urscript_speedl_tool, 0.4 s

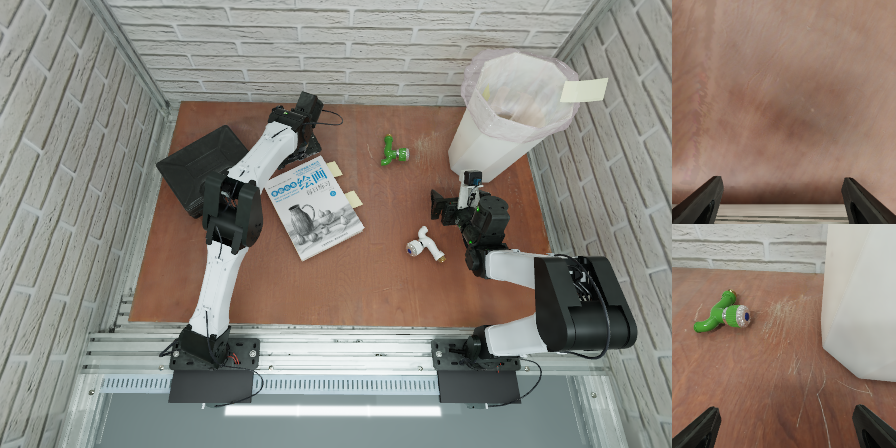R 317 760 405, -11 42 90, 99 1 12, 89. L -111 799 548, -17 92 36, 89 -1 46, 85. Camera 844, 1 92 38, 100 -2 0

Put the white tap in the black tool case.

speedl(in_tool([0.000, 0.000, 0.000, 0.00, 0.00, 0.00]), a=5) # right
rq_move(0) # right
speedl(in_tool([-0.009, -0.002, 0.017, 0.01, 0.01, 0.01]), a=5) # left
rq_move(14) # left
